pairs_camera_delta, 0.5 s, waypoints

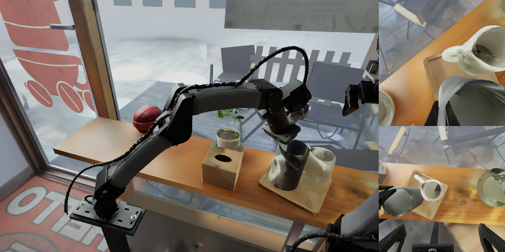R 464 -31 567, 13 51 85, 97 13 -23, 92. L 324 51 729, 49 54 68, 51 46 -73, 10. Camera 597, 0 -84 -54

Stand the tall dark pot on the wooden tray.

R: position x=+0 y=+1 z=+0 rotation rx=+0.0 ry=-0.3 rz=-0.2 grip=+1 | L: position x=+6 y=+4 z=+0 rotation rx=+0.1 ry=+0.7 rz=-0.8 grip=-10
